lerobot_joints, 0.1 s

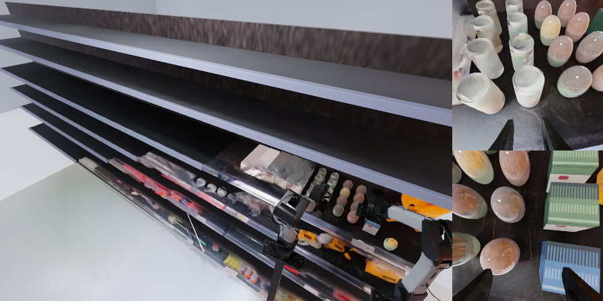R joints 30 95 61 -24 14 27, 371 -81 99, 57 6 -82, 0 -100 -7, 75. L joints -17 72 30 7 -2 -1, 342 152 108, 78 -20 -59, -25 -97 0, 31. Camera -677 205 1094, 71 39 -59, 48 -88 0
{"right_j1.pos": 30.1, "right_j2.pos": 94.7, "right_j3.pos": 61.3, "right_j4.pos": -24.2, "right_j5.pos": 13.6, "right_j6.pos": 27.1, "right_grip.pos": 81, "left_j1.pos": -16.7, "left_j2.pos": 71.9, "left_j3.pos": 29.5, "left_j4.pos": 6.5, "left_j5.pos": -2.2, "left_j6.pos": -1.5, "left_grip.pos": 34}

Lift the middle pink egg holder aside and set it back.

{"right_j1.pos": 35.2, "right_j2.pos": 98.0, "right_j3.pos": 64.2, "right_j4.pos": -21.6, "right_j5.pos": 23.1, "right_j6.pos": 33.0, "right_grip.pos": 81, "left_j1.pos": -17.2, "left_j2.pos": 72.2, "left_j3.pos": 28.9, "left_j4.pos": 7.4, "left_j5.pos": -2.6, "left_j6.pos": -2.3, "left_grip.pos": 33}
